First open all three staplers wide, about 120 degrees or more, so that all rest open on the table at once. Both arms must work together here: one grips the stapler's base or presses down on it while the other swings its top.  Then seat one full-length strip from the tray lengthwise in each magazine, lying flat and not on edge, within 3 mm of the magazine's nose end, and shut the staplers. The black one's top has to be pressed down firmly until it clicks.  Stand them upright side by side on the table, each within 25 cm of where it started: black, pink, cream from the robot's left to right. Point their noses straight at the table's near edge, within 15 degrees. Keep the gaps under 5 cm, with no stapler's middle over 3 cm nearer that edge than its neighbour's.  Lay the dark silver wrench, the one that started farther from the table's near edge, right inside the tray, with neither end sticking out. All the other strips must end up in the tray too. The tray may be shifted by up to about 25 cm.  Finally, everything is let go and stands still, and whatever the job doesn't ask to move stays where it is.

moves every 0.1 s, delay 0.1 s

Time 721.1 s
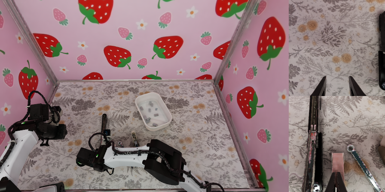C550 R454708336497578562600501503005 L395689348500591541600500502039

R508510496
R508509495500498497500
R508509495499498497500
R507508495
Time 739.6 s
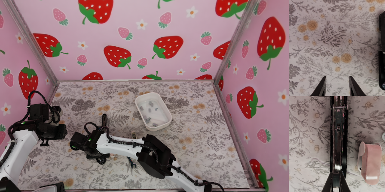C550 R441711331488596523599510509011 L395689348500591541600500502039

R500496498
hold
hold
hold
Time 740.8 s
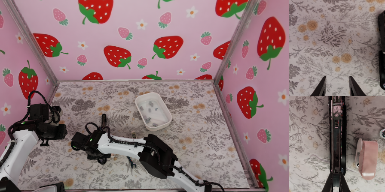C550 R443711330488597521599510510011 L395689348500591541600500502039

R498499501
R498499500
R498499498
R497499496
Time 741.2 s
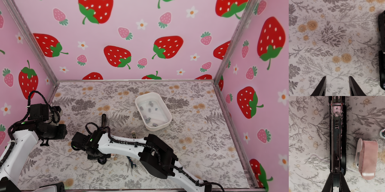C550 R443710330487597522599511510011 L395689348500591541600500502039

R497499495
R497499495
R498499497
R498499498
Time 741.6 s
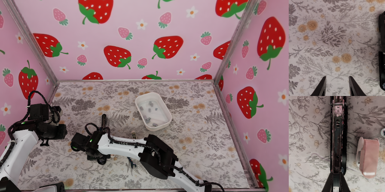C550 R442710329487597522599511511011 L395689348500591541600500502039

R499500498
R499500498
R499500499
hold
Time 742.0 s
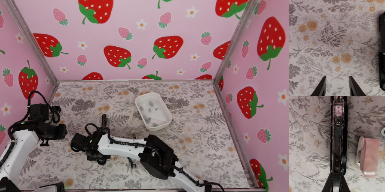C550 R442710329486597522599511511011 L395689348500591541600500502039

hold
hold
hold
R501500501500500500505
R502500500500500499505
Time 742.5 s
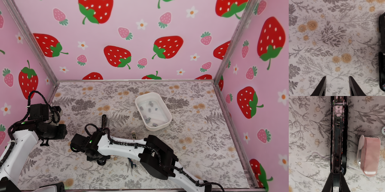C550 R442710328486597522599512510012 L395689348500591541600500502039

R503498500
R505496499500500497500
R503487500500500499500
R499478501
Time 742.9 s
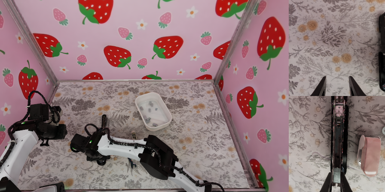C550 R442710328487597522599511510015 L395689348500591541600500502039

R496477503
R494480504501500503500
R498491503
R501496502
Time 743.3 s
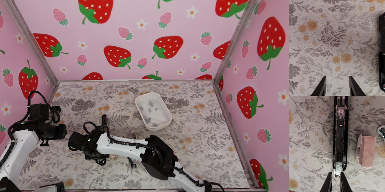C550 R442706328486597522599512511015 L395689348500591541600500502039

R500496502
R500496502
R499496502
R498496503
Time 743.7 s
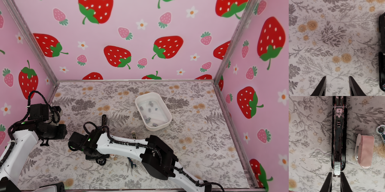C550 R442706328487597522599511510015 L395689348500591541600500502039

R498496503
R498496502
R498498501
R498498501
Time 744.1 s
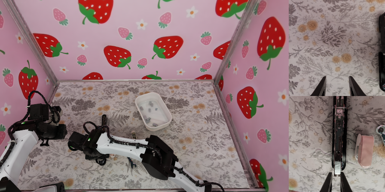C550 R442705328487597522599511510015 L395689348500591541600500502039

R499499501
hold
hold
hold
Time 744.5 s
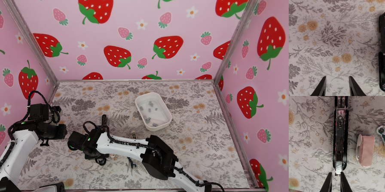C550 R442705328486597522599512511015 L395689348500591541600500502039

R494487502500498504484 L508501503496497499510
R487474505499496509484 L517502506492493499510
R480461507498494513500 L524503508488490498506
R483463507499494512500 L517502506490490499500
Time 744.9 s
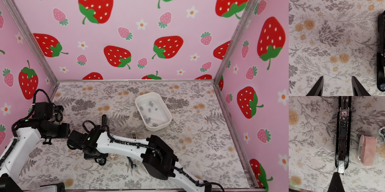C550 R440702329483596521598515512000 L399689349500593537600499503049

R493470510497494513500 L519501506489490499500
R504480511495493513500 L526500508488492500500
R507488513494493514500 L532500511487494500500
R508493518494493516500 L534500511486495500500
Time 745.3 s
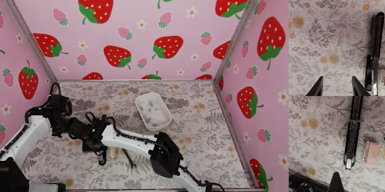C550 R439692332470594518595528516000 L408689354499596527600499507049

R506496519494492518500 L532501509485494500500
R504498517494492517500 L530501507485494501500
R502497517495492518500 L529501510487495501500
R500495517496492518500 L528501512489495501500
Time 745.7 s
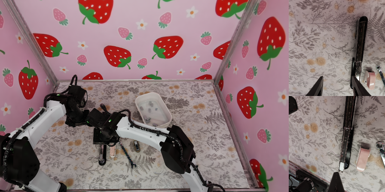C550 R445692339458590510590541515000 L421689361500599517600498509049

R502495515496492518500 L528501516491496500500
R499495512497493516500 L521502511492497500500
R501495513497493516500 L520510510493498500500
R502494514496492517500 L521518511494498500500
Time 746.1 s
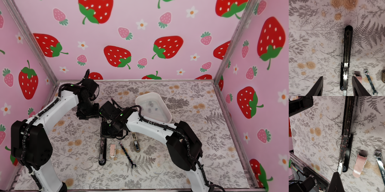C550 R448691346445583504583554515000 L430689370500599513599498510049

R505495516495492518500 L526524516494499499500
R503495513497493515500 L520520511495499499500
R503494512497493516500 L512527504495499500500
R504493513497492518500 L505533497495499500500
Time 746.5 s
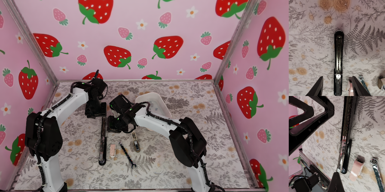C550 R452692352436577500576563513000 L436695374500600509599499510049

R506494513496492518500 L503540495495500501500
R511494521495492521500 L502539491493500501500
R513494526494491524500 L502531491494500501500
R514497527492490526500 L502518494496500500500
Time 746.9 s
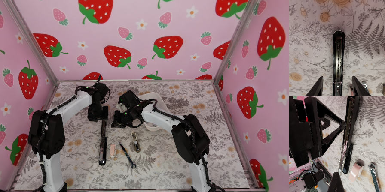C550 R456689359425566495565575512000 L437704373499600506599500510049

R514503527491489526500 L501511494497500500500
R512512525490489523500 L501509493496500500500
R509512522492490521500 L500510492496500501500
R506505520495492519500 L500509491495500501500
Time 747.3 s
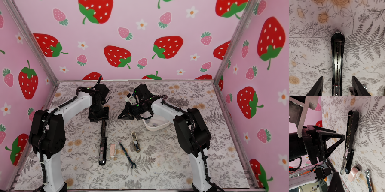C550 R463690371413548488548588506000 L437705374500600507599499510049

R500498511498493515500 L500510491495500501500
R499497510499493513500 L500508492495499501500
R500501509499494511500 L499507492496499501500
R502507511498495510500 L499504494497499500500
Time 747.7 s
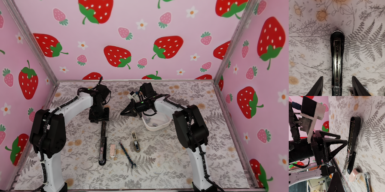C550 R465689376409537484537593505000 L437707373500600506599500510049

R505512510497496508500 L499501496
R504511509497497507500 L499499498
R502509508498497507500
R501508507498496507500
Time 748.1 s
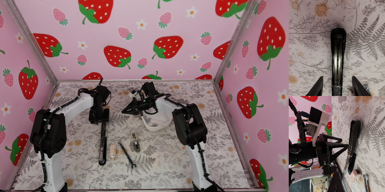C550 R467690379407533483533594503000 L437707372500600503599500511049

R501508508498496507500
R502510507497497506500
R502510504497497505500
R500509501498497504500
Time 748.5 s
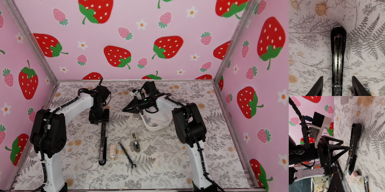C550 R467689381406530483529596503000 L437707372500600503599500511049

R499509500498497504500
R499509500498497503500
R499510500498497503500
R499509499498498502500
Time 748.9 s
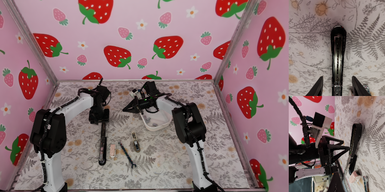C550 R467690382406528482528596503000 L437707372500600503599500511049

R500505499
hold
hold
hold
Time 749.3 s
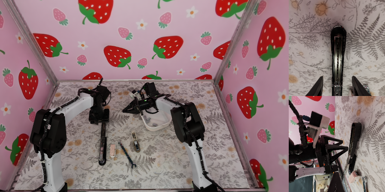C550 R467691382406526480526597503000 L437707372500600503599500511049

R501502499
R501502499
R501502499 L501507504500501500494
R501502499 L502514507500501499494
R501502499 L502521508499501499500
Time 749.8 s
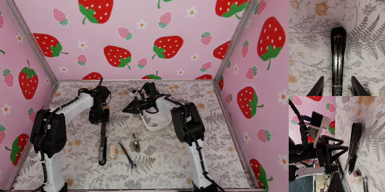C550 R467691382405526480526597503000 L437708372500600503599500511046

R501502499 L501526508498501499500
R500502499 L500523507497502500500
R500502499 L499520506
R501502499 L499517506499501500500
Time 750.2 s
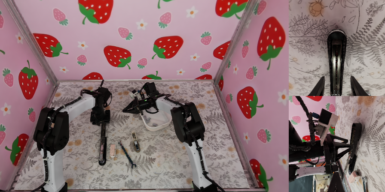C550 R467691382405526480526597503000 L438713373500600500599500511044

L500515507
L499515507499501500500
L499515505
L498515504
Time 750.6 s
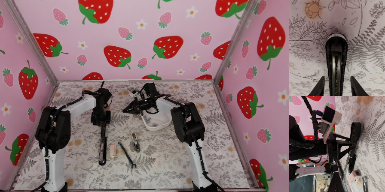C550 R467692381406526480526597502000 L437716373500600499599500511044

L499514504499501500500
L499511504
L499511502
L499509502
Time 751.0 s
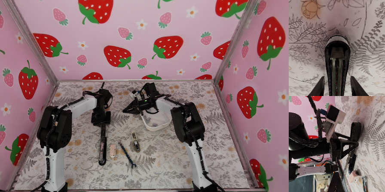C550 R467692381406526480526596502000 L437718374500600499599500511044

L499508502
L499508502
L499508502
L499507501
L500504501
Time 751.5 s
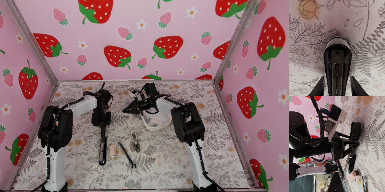C550 R467692381406526480526596502000 L437720374500600498599501510044

hold
hold
hold
hold
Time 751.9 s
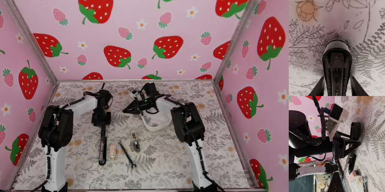C550 R467692381406526480526596502000 L437720374500600498600500510044

L500500500500500500465
L500500500500500500465
L500500500500500500483
L500500499500500500484
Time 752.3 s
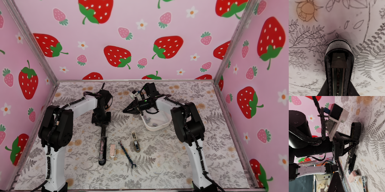C550 R467692381406526480526596502000 L437720374500600499600500510026

L500500500500500500484
L500500500500500500484
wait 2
L500496507508500501490
L501491515517499501490
L501486519524499502490
L500480524529498503490
L500476523532497504490
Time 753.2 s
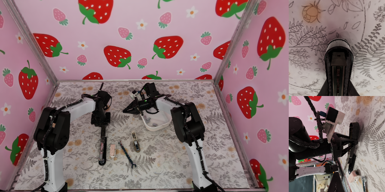C550 R467692381406526480526596502000 L437719375501600508600499510026

L500472522534497504490
L500469520536497504490
L500467518536497504490
L500465516536496503490
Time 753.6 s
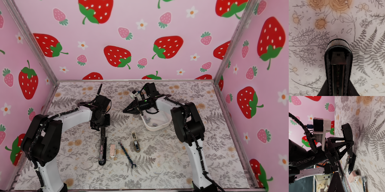C550 R467692381406526480526596502000 L437714375498594533600499509026

L500464515536496503490
L499463513537495502490
L499462511537495501490
L500460509538495501490
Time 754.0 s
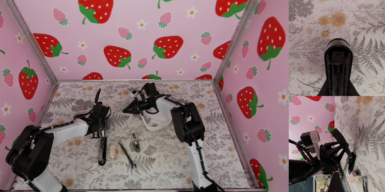C550 R467692381406526480526596502000 L437708373495579561600500508026

L500459507537495500490
R485499503500501500500 L500460507535495500490
R470498506500503500500 L500461507532495499490
R458496510500504501500 L500460507530495498490
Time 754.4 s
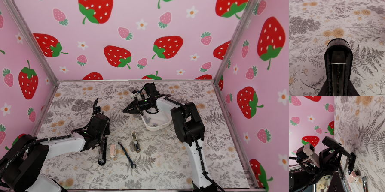C550 R467692382405527481527596501000 L438704371493562578600500508026

R462497508500503501500 L500464508524495497490
R459501508 L500469503522496498490
R459506509500502502500 L501474497521498499490
R461507510500502502500 L501477495520498499490
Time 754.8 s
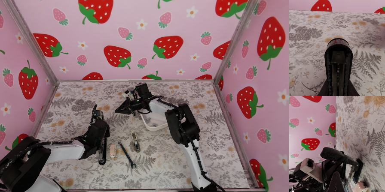C550 R454691382405527482527596501000 L438702369492548588600500509026

R461505505500501503500 L500483493517499500490
R462501498500500503500 L500488492514499501490
R465496497501500504500 L499492493511499501490
R474495500502500504500 L499494495508499501490
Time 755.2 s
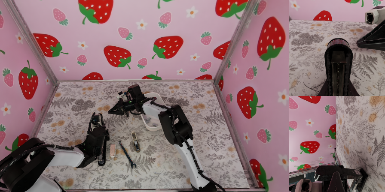C550 R446694381405526481527596499000 L438701366493538592600500508026

R479496503502501504500 L499495498505499501490
R480498504502501503500 L499496499503499501490
R480499502501500503500 L499496499
R481499502501500503500 L499496499
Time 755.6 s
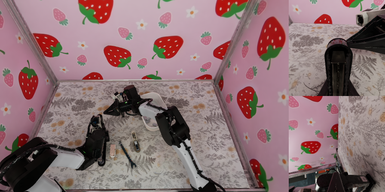C550 R441693380405524481525597499000 L438700366493534594600500508026

R481499499501499503500 L499496499
R482499499502500503500 L499496500
R482499501502500503500 L499496500
R483498501502500503500 L500497501
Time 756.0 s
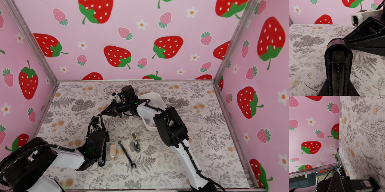C550 R437693379405523480524597499000 L438700365492534594600501508026

R485499502502500503500 L500497501
R488500502502500502500 L500497501
R490499503502500502500 L500497501
R491499504502500502500 L500497501
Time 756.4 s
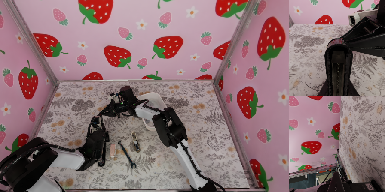C550 R435693379405523480523597499000 L438700365492533594600502508026

R492500503 L500497501
R492501503 L501497501
R493502501 L501497501
R495501500 L501497501
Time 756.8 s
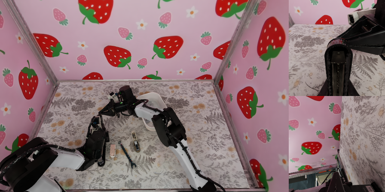C550 R434693379404522481523597500000 L438700365491533594600502509026

R497498500 L501497501
R499496501 L501497501
R500497502 L501497501
L501497501
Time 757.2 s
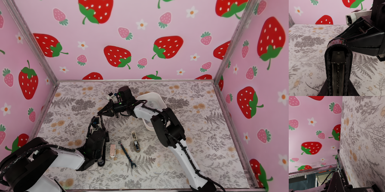C550 R433693379404522480522598501000 L437700365491533594600502509026

L501498501
L501498501
L501498501
L501498501
L501498501
L501498501
L501498501
L501498501
L501498501
L501498501
L501498501
L501498501
L501498501
L501498501
L500498501501500499525
L500499501501500499525
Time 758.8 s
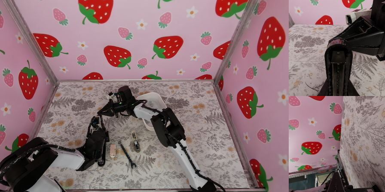C550 R433692379404521481522598501000 L438700365491533594600502509028

L500499500500500499518
L499503499
L499505499
L499504499
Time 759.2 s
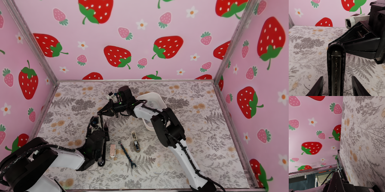C550 R433692379404522481522598501000 L438699366492531595600499509049

L499504499
L499504499
L496504484497498504500
L493503470495496506500
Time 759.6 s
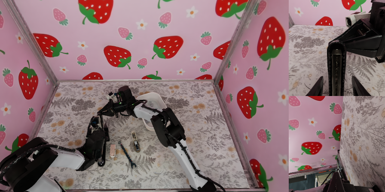C550 R433692379404522481522598501000 L438699365491532594600500509049

L489504457494495507500
L484510462493494508500
L482513461492499510500
L484511458492505511500
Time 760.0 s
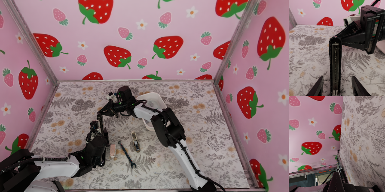C550 R433692379404522481522598501000 L439695356491533594600501510049

L488508460493508509500
L477513467491509509500
L465525472488509511500
L464532475487510512500
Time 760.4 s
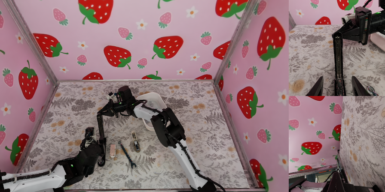C550 R433692379404522481522598501000 L434693345498535594600503501049

R502494486501501497500 L464526481489510508500
R504488473501503493500 L465520486492509504500
R506484466502504491500 L466519488493508502500
R506475458503503490500 L474518490490507502500
